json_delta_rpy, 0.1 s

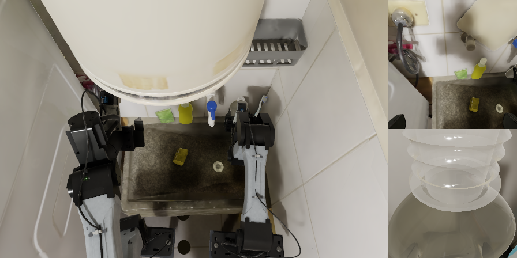R 538 -163 100, 96 -2 -29, -2 -100 1, 63. L 273 201 478, 83 0 -56, 1 -100 1, 92. Camera -42 4 1097, 44 1 -90, 6 -100 1

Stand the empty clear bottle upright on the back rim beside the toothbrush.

{"right": {"position": {"x": 1.5, "y": 0.1, "z": 0.7}, "grip": 0.63}}
